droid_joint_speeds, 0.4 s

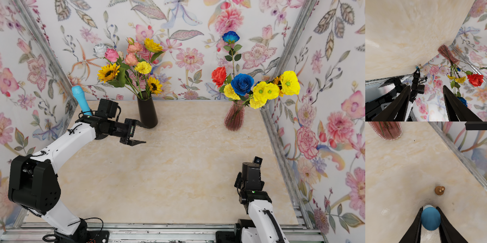R joints -4 48 15 -16 15 15, 233 -368 47, 61 -31 -73, -44 -90 2, 29. L joints -15 96 78 -37 45 -90, 362 83 193, 20 -79 -59, 80 -21 56, 59. Camera -136 -82 870, 65 1 -76, 0 -100 0

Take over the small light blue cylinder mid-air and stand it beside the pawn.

[0.01, 0.09, -0.09, 0.17, 0.01, 0.00, 1.00, 0.00, 0.00, 0.00, 0.00, 0.00, 0.00, 0.36]
